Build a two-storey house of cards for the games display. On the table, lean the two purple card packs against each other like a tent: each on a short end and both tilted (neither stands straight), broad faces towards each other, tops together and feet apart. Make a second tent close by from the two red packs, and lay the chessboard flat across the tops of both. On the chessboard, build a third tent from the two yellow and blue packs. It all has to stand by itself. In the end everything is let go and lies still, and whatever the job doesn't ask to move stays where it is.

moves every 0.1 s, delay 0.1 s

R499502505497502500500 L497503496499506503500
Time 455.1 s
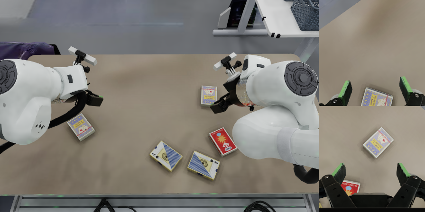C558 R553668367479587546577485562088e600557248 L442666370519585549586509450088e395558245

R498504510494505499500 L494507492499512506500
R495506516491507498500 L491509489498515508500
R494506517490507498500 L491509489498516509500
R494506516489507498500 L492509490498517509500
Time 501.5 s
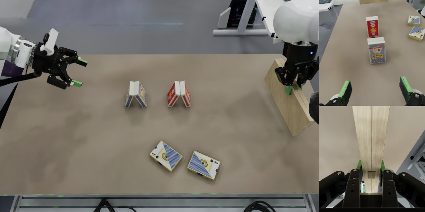C558 R609663371514594468597493521029e603563280 L437665388586551497496500400088e398570288

R466494502508494493490
R477495500505496495490
R481494500505496496490
R476495504506495495490
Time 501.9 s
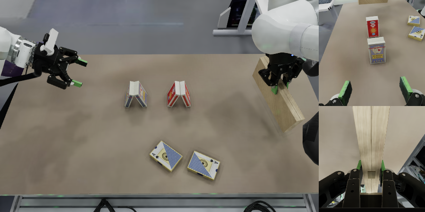C558 R598661371523594477595483527029e598561274 L437665388586551497496500400088e398570288

R463493502508494493490
R476494499505496495490
R482495502505496496490
R477495505506495495490
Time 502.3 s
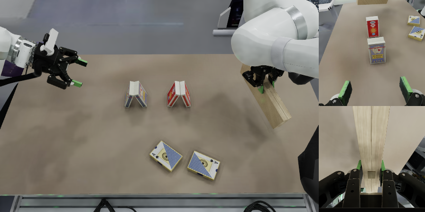C558 R587659371531594487591474532029e595560271 L437665388586551497496500400088e398570288

R462494502508494493490
R477494499505497495490
R483495502505496495490
R477495505507494494490
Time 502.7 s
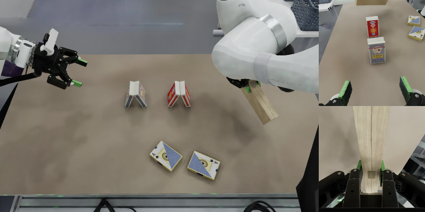C558 R576657371538592496587465536029e592560269 L437665388586551497496500400088e398570288

R463494503508493493490
R465493501508494493490
R471494504508494493490
R471495504508494494490
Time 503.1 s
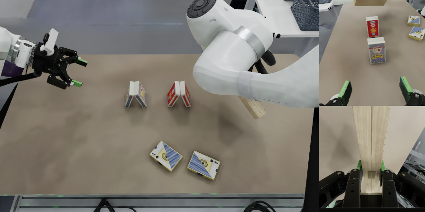C558 R563656371546588510579454539029e590560269 L437665388586551497496500400088e398570288

R469495502508494493490
R469493505509493492490
R472495504507494493490
R472495503507494493490
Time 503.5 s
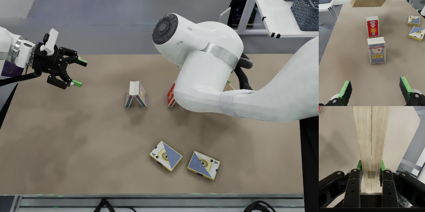C558 R548655371553581526569441541029e587561272 L437665388586551497496500400088e398570288

R471494505509493492490
R473496503508495494490
R475497501508495494490
R473495507509493492490
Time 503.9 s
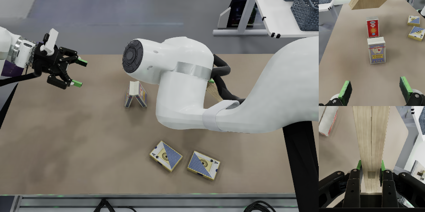C558 R538654371557573537561432540029e584563276 L437665388586551497496500400088e398570288

R475497503508494494490
R476498501508495493490
R476495507510492492490
R465500503512490490490
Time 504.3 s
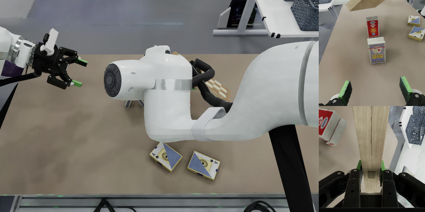C558 R527653373559560554547420537029e579567281 L437665388586551497496500400088e398570288

R467503501511491490490
R473500506512492490490
R473502505512491491490
R474504503512491490490
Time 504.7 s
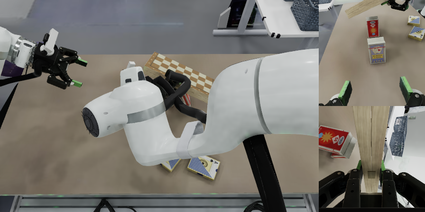C558 R516655372558544568533411530029e572572285 L437665388586551497496500400088e398570288

R477504503512491490490
R480506503512491490490
R481507503512490491490
R486507503512490491490
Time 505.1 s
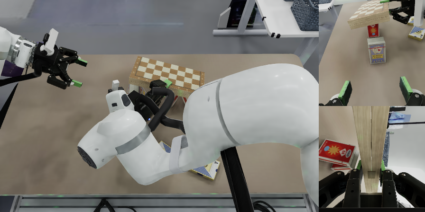C558 R506659373552525581517403519029e564578289 L437665388586551497496500400088e398570288

R488507502512491491490
R493504502508495494490
R493503502507495495490
R493501502507495495490
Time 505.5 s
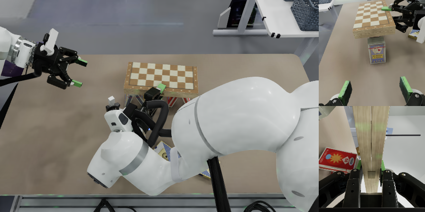C558 R503663373545508589505400507029e559583290 L437665388586551497496500400088e398570288

R494503501506495495490
R496504500503498498490
R496500502
R496502502
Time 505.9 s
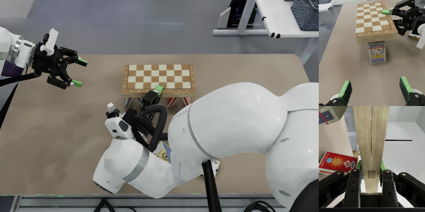C558 R501665373541502591500400502029e557585291 L437665388586551497496500400088e398570288

R496504501
R496503501
R497501501
R497500501
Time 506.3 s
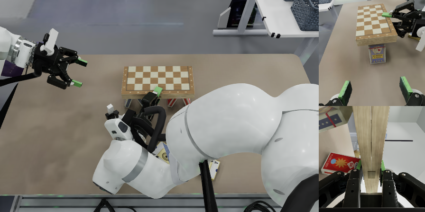C558 R500667373540502591500400502029e555586292 L437665388586551497496500400088e398570288

R498499501
R498497501
R498497501
R498497501
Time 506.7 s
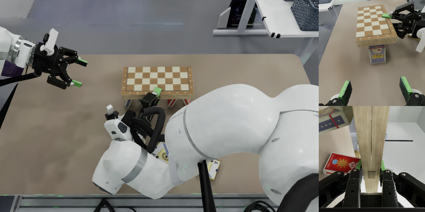C558 R500668373540502591500400502029e555587292 L437665388586551497496500400088e398570288

hold
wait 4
R500503499
R500506499
R499507499500501501490
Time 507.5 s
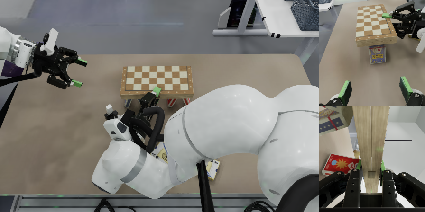C558 R499668373540501591500400501029e555587292 L437665388586551497496500400088e398570288

R499506500
R500506500
R501506499
R501505499
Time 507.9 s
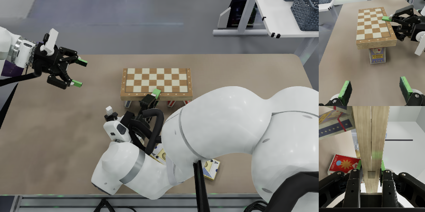C558 R499671373541501591500400501029e553589293 L437665388586551497496500400088e398570288

hold
hold
hold
hold
R501501500500499501540 L500499500
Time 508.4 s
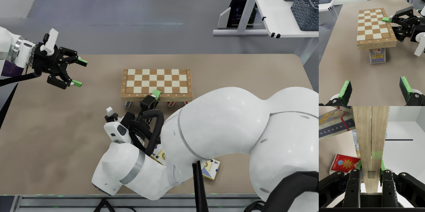C558 R499671373541501591500400501029e553590293 L437665388586551497496500400088e398570288

R501501499500499501540
R501501500500499500540
R500501500499500500540 L500500500
R493501487499500500540 L508502492496496501500
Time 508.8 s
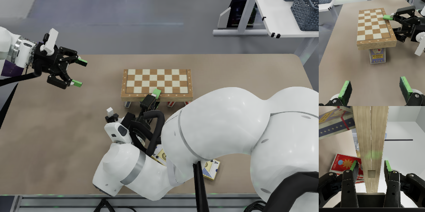C558 R499671373541501591501400501051e553589292 L437665388586551497496500400088e398570288

R487500473499500501532 L516504483492491503500
R490500474499500500523 L515503484495493503500
R502500480495500503514 L515503482495493503500
R511500484491499506505 L515507480491490503500
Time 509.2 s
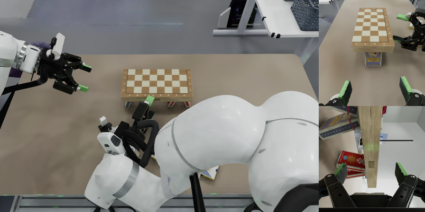C558 R496672364540505591502400504088e553587289 L443666382584554500506490401088e398566280

R511497481491498506500 L519509478493491503500
R515498475490498506500 L521507476493490504500
R521504474487499508500 L518508477490488504500
R520500480489499507500 L516507480493491503500
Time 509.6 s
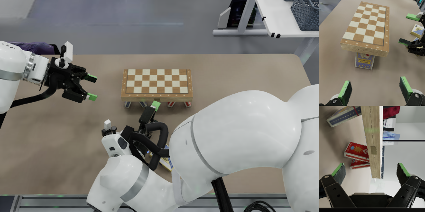C558 R501672355537523590512403520088e561577284 L451670372581558505522477405088e399563272

R520498479490498507500 L518506480493491503500
R521506476487498508500 L518508479490489504500
R519503482490498506500 L517507481493492504500
R520499482490498506500 L517505482493491504500
